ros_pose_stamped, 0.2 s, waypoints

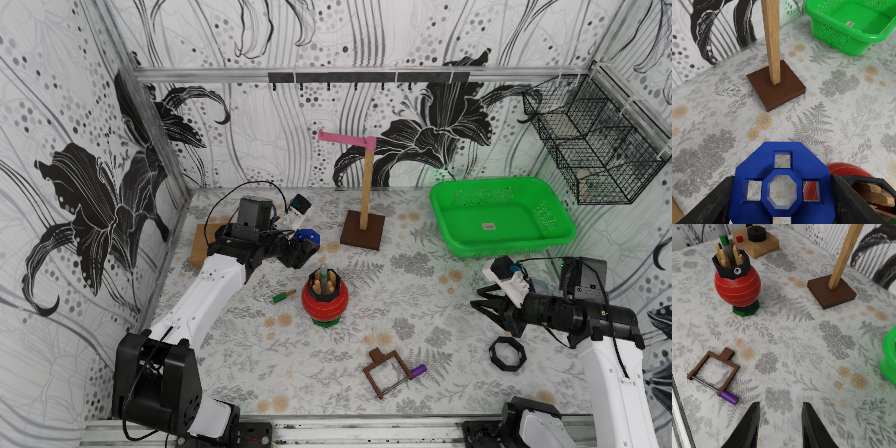R 210 -226 240, 50 65 -57, 79 -62 -1, 32. L 377 142 219, 55 -56 -62, -71 -70 0, 66. Camera -143 68 919, 63 0 -78, -1 -100 0
right_pose: {position: {x: 0.2097, y: -0.2261, z: 0.2395}, orientation: {x: -0.797, y: -0.387, z: -0.415, w: 0.206}}
right_gripper: {position: 0.0319}
left_pose: {position: {x: 0.3773, y: 0.1418, z: 0.2192}, orientation: {x: 0.832, y: -0.346, z: 0.400, w: 0.167}}
left_gripper: {position: 0.0658}

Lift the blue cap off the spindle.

right_pose: {position: {x: 0.2097, y: -0.2261, z: 0.2395}, orientation: {x: -0.798, y: -0.387, z: -0.415, w: 0.205}}
right_gripper: {position: 0.0321}
left_pose: {position: {x: 0.4017, y: 0.1335, z: 0.2166}, orientation: {x: 0.805, y: -0.376, z: 0.423, w: 0.177}}
left_gripper: {position: 0.0599}
